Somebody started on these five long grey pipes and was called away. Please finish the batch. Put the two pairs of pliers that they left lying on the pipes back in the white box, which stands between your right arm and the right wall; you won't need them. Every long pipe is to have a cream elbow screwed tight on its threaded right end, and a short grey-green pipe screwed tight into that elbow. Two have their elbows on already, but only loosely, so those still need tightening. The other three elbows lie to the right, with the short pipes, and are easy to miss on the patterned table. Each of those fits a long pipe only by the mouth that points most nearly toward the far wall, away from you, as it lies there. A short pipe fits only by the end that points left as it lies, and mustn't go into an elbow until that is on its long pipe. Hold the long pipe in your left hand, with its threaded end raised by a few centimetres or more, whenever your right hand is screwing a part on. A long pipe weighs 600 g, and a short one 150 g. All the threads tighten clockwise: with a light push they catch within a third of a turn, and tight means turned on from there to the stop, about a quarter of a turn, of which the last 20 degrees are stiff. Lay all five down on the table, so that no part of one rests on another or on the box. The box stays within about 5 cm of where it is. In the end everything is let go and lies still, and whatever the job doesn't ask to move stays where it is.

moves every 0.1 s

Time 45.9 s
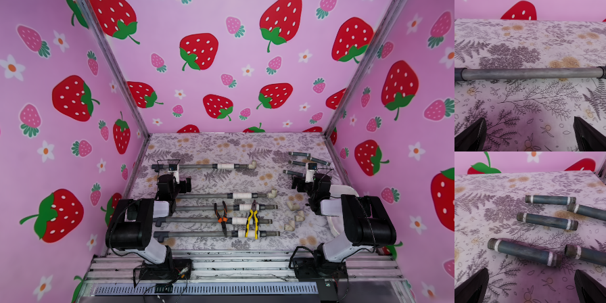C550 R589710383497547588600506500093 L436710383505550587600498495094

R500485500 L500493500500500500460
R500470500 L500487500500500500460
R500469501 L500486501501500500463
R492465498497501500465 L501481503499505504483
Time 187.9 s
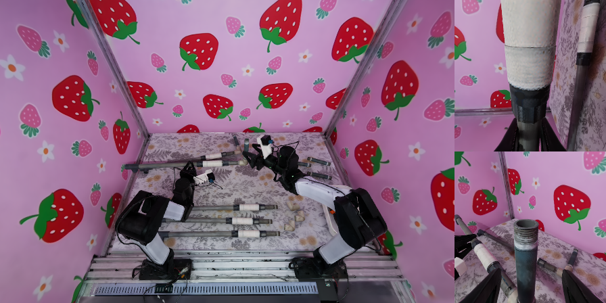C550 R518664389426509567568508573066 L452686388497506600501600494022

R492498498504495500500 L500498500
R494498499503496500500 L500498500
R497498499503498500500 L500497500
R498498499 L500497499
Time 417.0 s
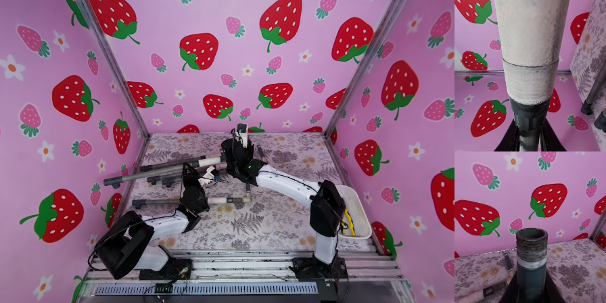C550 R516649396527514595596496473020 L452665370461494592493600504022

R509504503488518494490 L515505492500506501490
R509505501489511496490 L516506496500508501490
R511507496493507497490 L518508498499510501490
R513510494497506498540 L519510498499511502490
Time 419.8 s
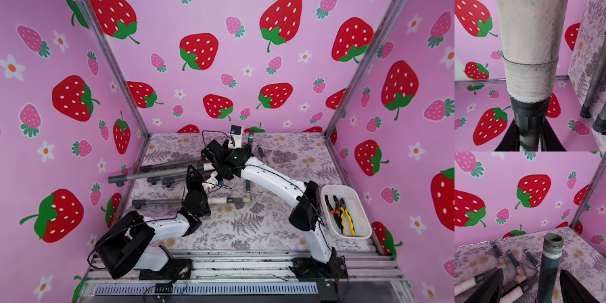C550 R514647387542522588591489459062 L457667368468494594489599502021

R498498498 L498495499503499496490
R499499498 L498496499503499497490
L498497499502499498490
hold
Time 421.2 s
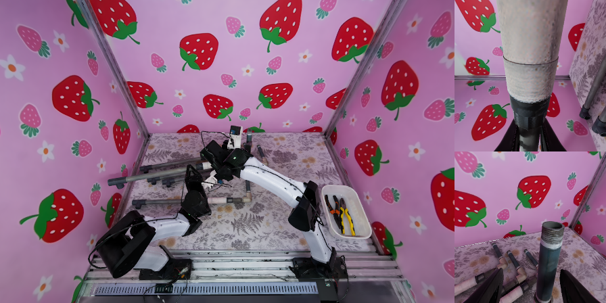C550 R513648386542521588591488459069 L456666368466493594493600505021

R512500473496494502530 L510514488486502499490
R514496468496493504517 L510516485483501498490
R520486467497491509500 L510516484482501497490
R527486470498491511500 L507517485481498497490
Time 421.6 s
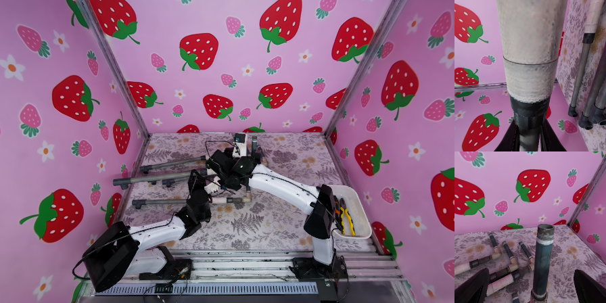C550 R519649376538525589592484465091 L461671364473508596494599491021

R531494473496491509500 L504519483481497497490
R529496476496490509500 L502521480480496498490
R527498479495488509500 L499521478480495499490
R526502481494488507500 L498518478481495500490
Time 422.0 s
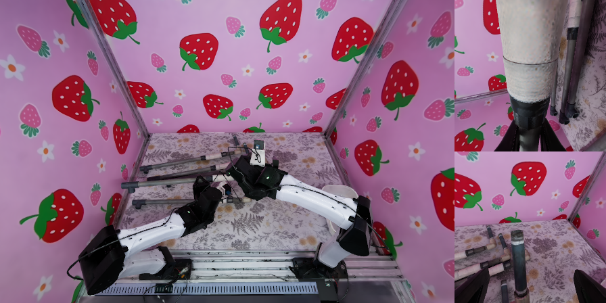C550 R530649368531529590595488472091 L466677360477526594497596473021

R528501484494488507500 L497516478482495500490
R530502488495488507500 L496516478482495501490
R531505490495488506500 L494515479483495503490
R531506494495487506500 L494514478483495504490
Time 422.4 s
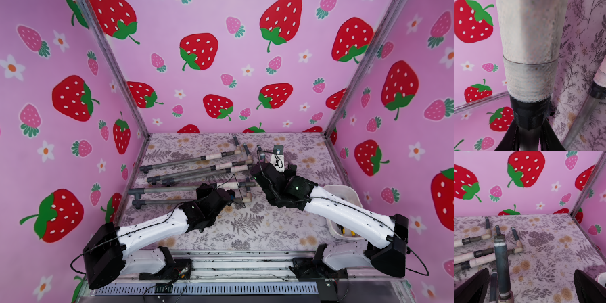C550 R545651362521536591598491480091 L471685354482548586501587451021

R529505498495486506500 L494513478483495505490
R527506501495485506500 L493510480485495505490
R525506503495484505500 L493510480485496505490
R524507505496482505500 L493510480485497506490
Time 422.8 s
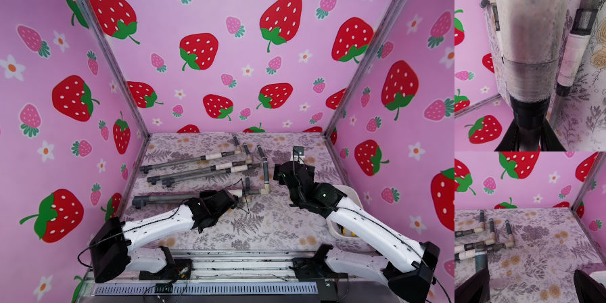C550 R560655361515542589599495486091 L475691348486565574504575434021

R520507505496482505500 L493508481486498507490
R519507506497480505500 L493509481485499507490
R517505506498479505500 L493510480484499508490
R516504506498479505500 L492509481485499508490
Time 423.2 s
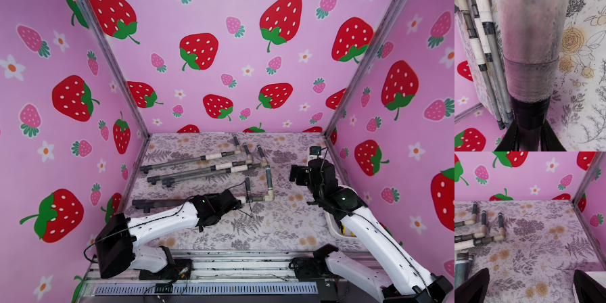C550 R575660362508549587600498492091 L479697342490578561505562422021

R501499504500480504500 L493512481484500508490
R486494503502482503500 L491513481484501508490
R478492502504484503500 L490512482484501509490
R483491502504489502500 L487506487489501510490
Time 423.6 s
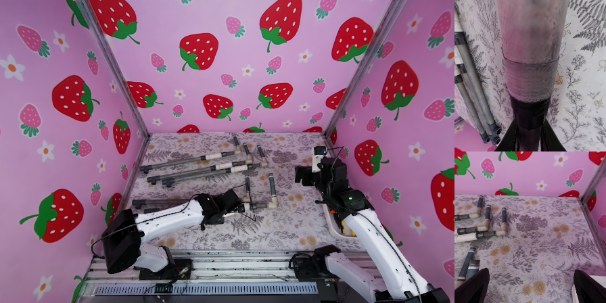C550 R576661362499552586600500501091 L483702337494588547504547412021

R487491502505492502500 L484505491491500510490
R490490502505493502500 L481505494492500510490
R492490502504495502500 L480506495492500510490
R494492502503496501500 L480505496493501511490
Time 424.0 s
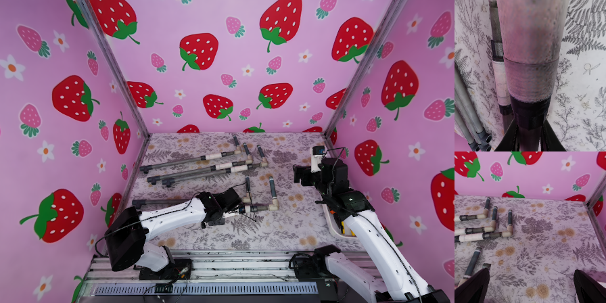C550 R574660363495550587600501506091 L483705335496592540505540409021

R498495502 L482505496493502511490
R500497501 L482505496493503511490
R501498501 L482505496493503510490
L482502497495503510490
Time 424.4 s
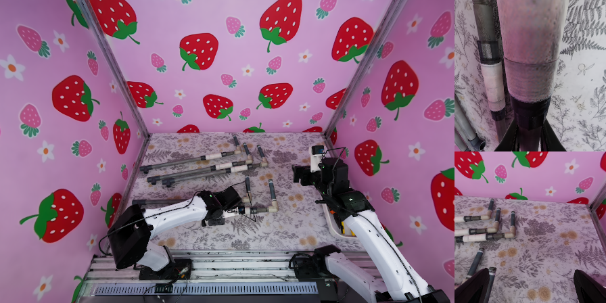C550 R573659363492548587600501508091 L483708335496594533505533406021

L483499497496502510490
L482499497498502511490
L481498497498502511490
L481497498499502511490
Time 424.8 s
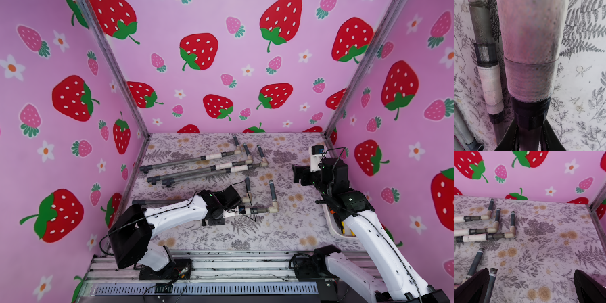C550 R573659363492548587600501508091 L484709335497595532504532405021

L481497498499502511490
L481497497499501511490
L481498497499500510490
L482500496498500510490
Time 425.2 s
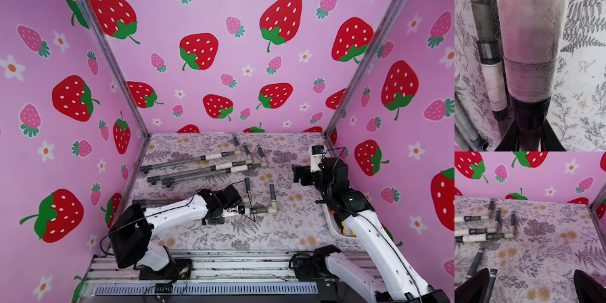C550 R573659363492548587600501508091 L482708335494594532502533405021

L484501495498500508490
L489501495498500506490
L493501496499500503490
L497500497
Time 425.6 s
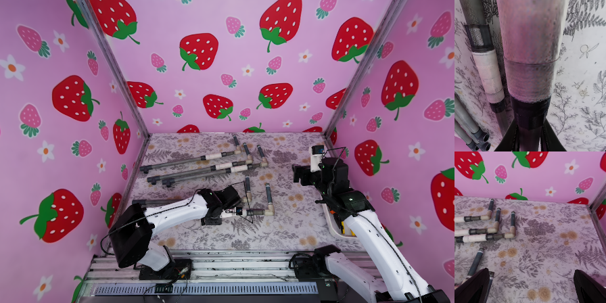C550 R573659363492548587600501508091 L479708334488594531499531405021

hold
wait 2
L501513499
L500527498
L500535498
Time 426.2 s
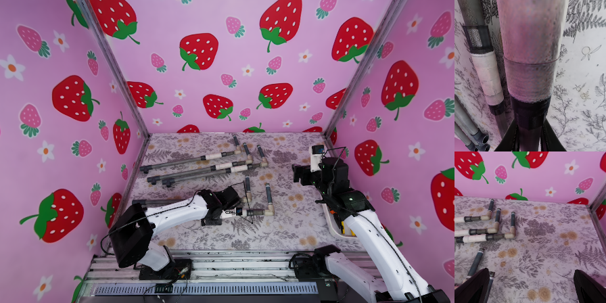C550 R573659363492548587600501508091 L479711335489594532500532405021

L499539497
L500531498
L502523500501499498490
L504518501502499497490
